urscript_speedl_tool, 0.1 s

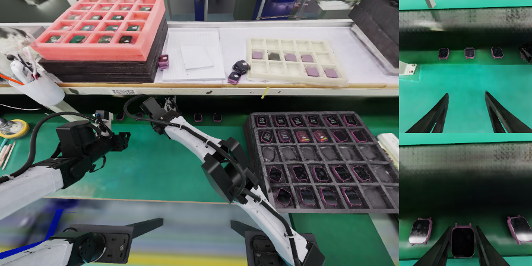R -132 530 397, 5 65 76, 100 1 -7, 39. L -336 485 263, 1 66 75, 100 0 -1, 60. Camera 565, -2 88 48, 100 2 0

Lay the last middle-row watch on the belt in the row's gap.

speedl(in_tool([0.006, -0.006, 0.021, 0.00, 0.00, 0.00]), a=5) # right
rq_move(162) # right
speedl(in_tool([0.000, 0.000, 0.000, 0.00, 0.00, 0.00]), a=5) # left
rq_move(89) # left
